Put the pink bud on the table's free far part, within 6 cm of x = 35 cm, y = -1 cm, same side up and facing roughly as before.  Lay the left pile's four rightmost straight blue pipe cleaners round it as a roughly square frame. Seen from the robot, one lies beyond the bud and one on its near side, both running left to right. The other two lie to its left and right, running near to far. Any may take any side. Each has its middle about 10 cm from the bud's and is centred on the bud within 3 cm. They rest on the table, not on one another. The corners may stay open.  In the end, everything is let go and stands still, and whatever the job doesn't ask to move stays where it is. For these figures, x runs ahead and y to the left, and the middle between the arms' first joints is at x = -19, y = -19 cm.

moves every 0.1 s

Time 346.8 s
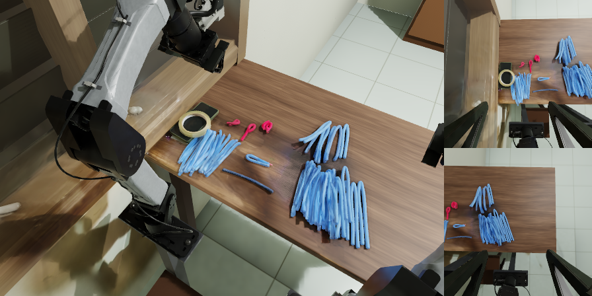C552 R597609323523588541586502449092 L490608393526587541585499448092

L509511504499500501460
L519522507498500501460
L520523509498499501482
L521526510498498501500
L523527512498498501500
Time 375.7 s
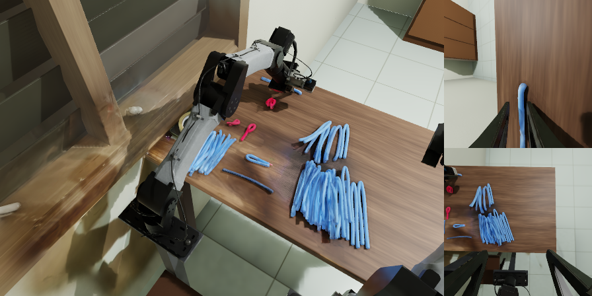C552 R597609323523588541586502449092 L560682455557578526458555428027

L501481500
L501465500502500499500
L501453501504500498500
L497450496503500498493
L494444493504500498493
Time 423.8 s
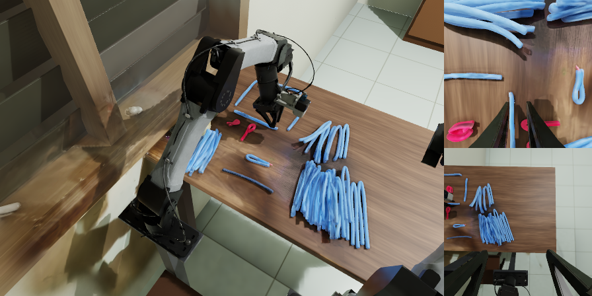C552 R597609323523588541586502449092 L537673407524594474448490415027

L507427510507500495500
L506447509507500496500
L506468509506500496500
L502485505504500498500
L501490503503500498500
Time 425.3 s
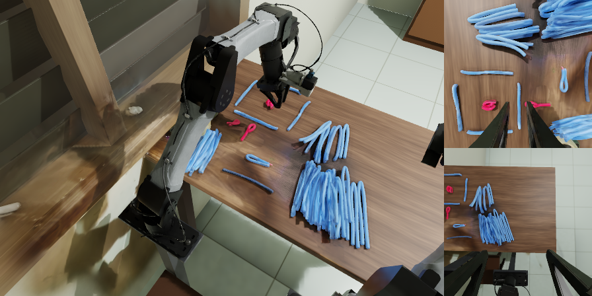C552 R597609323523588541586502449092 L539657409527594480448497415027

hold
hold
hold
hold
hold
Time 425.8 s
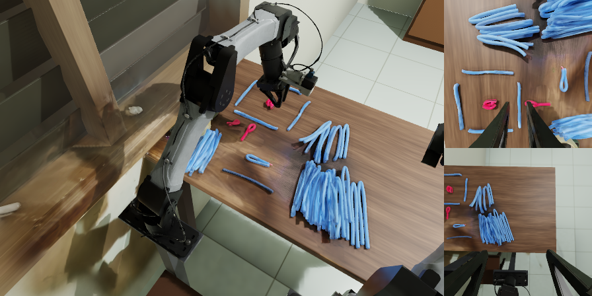C552 R597609323523588541586502449092 L538657410527594480448497415027

hold
hold
hold
hold
hold
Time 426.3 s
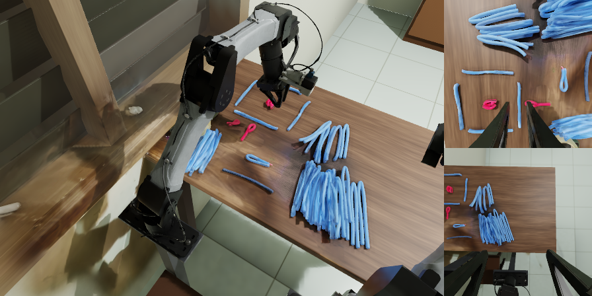C552 R597609323523588541586502449092 L538657410527594480448497415027

hold
hold
hold
hold
hold
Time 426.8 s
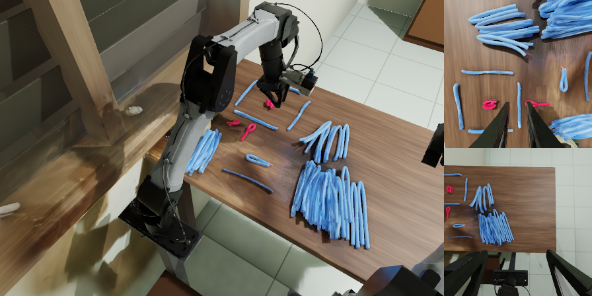C552 R597609323523588541586502449092 L538657409527594480448497415027

done
